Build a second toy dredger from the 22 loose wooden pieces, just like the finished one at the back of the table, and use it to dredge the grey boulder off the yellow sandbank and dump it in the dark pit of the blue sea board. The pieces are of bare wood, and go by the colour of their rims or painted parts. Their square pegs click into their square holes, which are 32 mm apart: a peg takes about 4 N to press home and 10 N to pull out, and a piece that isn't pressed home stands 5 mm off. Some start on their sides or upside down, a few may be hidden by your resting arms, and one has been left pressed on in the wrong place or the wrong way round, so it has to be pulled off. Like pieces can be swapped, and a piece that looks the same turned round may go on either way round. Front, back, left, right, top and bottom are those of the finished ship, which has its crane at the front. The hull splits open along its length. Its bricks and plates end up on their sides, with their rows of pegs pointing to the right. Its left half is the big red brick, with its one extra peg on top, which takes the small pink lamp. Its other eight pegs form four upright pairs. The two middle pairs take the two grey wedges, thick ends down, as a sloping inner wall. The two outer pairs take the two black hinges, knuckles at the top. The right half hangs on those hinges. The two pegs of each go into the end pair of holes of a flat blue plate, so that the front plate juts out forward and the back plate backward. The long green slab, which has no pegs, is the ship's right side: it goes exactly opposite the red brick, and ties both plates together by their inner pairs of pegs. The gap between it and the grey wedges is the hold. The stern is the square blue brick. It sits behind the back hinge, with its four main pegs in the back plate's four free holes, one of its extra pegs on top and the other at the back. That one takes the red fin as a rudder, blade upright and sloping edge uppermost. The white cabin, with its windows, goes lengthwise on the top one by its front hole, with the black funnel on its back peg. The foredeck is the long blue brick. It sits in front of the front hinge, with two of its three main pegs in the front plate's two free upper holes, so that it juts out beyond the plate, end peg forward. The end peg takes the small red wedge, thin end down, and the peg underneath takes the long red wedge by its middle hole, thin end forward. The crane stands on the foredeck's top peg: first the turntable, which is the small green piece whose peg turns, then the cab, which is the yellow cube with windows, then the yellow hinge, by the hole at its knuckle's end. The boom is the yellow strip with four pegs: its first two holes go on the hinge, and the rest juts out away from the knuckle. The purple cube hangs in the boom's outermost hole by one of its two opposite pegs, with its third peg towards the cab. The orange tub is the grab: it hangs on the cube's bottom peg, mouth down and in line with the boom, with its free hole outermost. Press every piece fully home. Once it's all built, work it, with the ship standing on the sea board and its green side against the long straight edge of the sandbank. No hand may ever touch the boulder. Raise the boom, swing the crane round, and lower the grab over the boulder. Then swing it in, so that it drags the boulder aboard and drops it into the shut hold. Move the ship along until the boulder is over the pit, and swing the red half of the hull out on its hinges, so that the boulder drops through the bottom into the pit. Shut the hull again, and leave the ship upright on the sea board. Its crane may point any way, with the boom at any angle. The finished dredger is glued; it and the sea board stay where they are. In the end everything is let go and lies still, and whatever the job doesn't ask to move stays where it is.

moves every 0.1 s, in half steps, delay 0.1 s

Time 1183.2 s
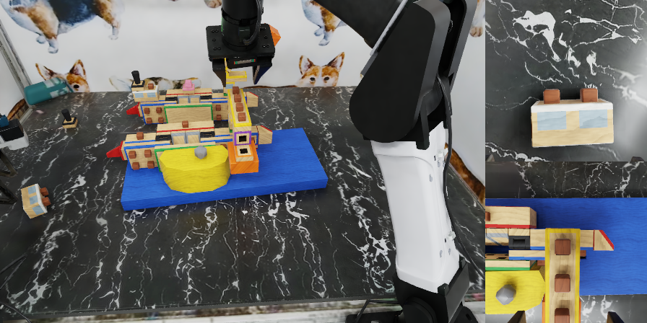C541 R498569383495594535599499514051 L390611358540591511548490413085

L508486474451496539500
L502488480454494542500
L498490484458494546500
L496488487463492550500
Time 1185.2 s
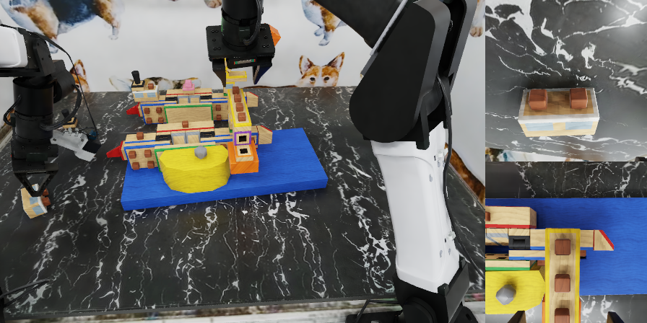C541 R498569383495594535599499514051 L397610361472593477553495415087

L487496502502498510500
L487496502502498510500
L486496500502498510500
L487494502502498510500
L486496500502498510500
L486496500502498510500
L486494500502498510500
L489496500502498510500
L489496500502498510500
L486494500502498510500
L486496500502498510500
L486496500502498510500
L487494502502498510500
L489496500502498510500
L487496502502498510500
L486494500502498510500
L486494500502498510500
L486496500502498510500
L489496500502498510500
L482516496502498510500
L477534492502498510500
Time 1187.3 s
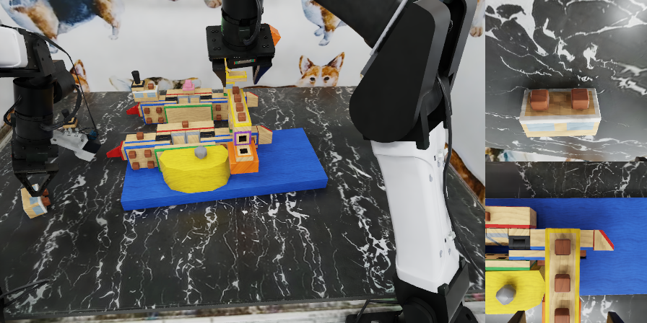C541 R498569383495594535599499514051 L397611361471593477553495415087

L474544489503498511500
L476530499503500511500
L472524506506500511500
L470520508506500511500
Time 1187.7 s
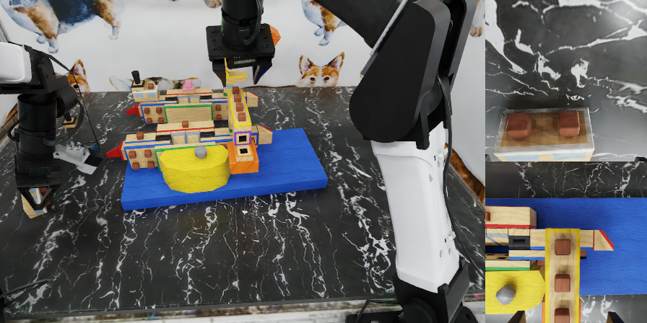C541 R498569383495594535599499514051 L397618358471593476553495415087

L472520501504500510500
L473518499502500510500
L476514502503500508500
L476512502502500510500
